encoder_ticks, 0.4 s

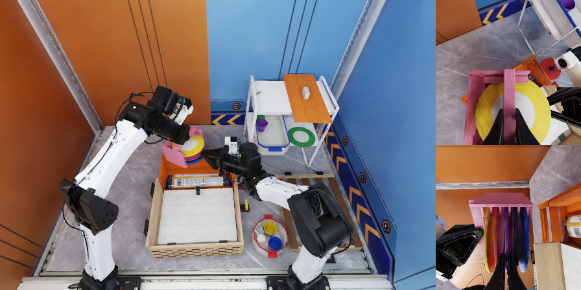R joints 28 97 53 40 -35 90, 382 3 242, 47 88 -7, -6 -5 -100, 3. L joints -28 114 129 -71 6 -2, 417 64 291, 45 -34 -83, -49 -87 9, 14. Camera -140 -52 891, 65 0 -76, -1 -100 -1
2362,3156,2647,2503,1655,3069,3,1726,3349,3516,1239,2118,2029,14

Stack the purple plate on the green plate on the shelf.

2350,3110,2595,2504,1654,3072,0,1726,3349,3516,1236,2120,2029,0
